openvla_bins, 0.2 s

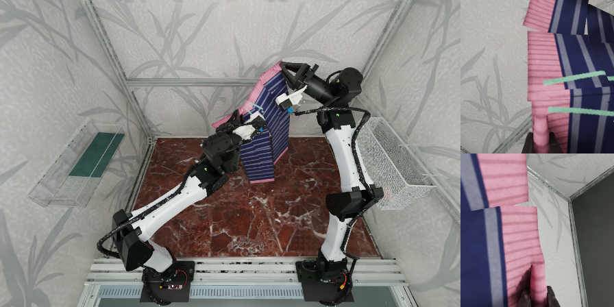R 164 -270 587, -83 -56 5, -5 -2 -100, 12. L 26 -129 620, 19 -88 44, 70 44 56, 12. Camera 887, -1 -63 -77

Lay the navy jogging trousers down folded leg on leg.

127 123 135 124 121 128 69 128 127 127 128 128 128 0
